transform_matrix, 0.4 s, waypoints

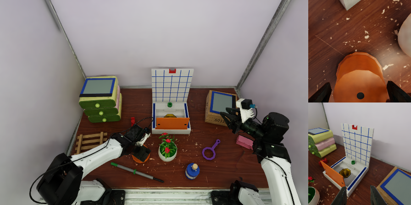R 299 -253 305, 79 57 -20, 59 -81 -1, 34. L 222 144 65, 29 -20 -94, -58 -81 0, 86. Camera -117 54 883, 63 2 -78, 1 -100 -1
right matrix: 0.166 0.586 0.793 0.299 0.114 -0.810 0.575 -0.253 0.980 -0.006 -0.201 0.305; gripper: 0.034
left matrix: 0.762 -0.581 0.285 0.222 -0.545 -0.814 -0.201 0.144 0.349 -0.003 -0.937 0.065; gripper: 0.086

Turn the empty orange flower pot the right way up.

right matrix: 0.166 0.587 0.792 0.299 0.114 -0.810 0.576 -0.253 0.980 -0.006 -0.201 0.305
left matrix: 0.767 -0.575 0.285 0.221 -0.541 -0.818 -0.193 0.146 0.344 -0.006 -0.939 0.063; gripper: 0.084
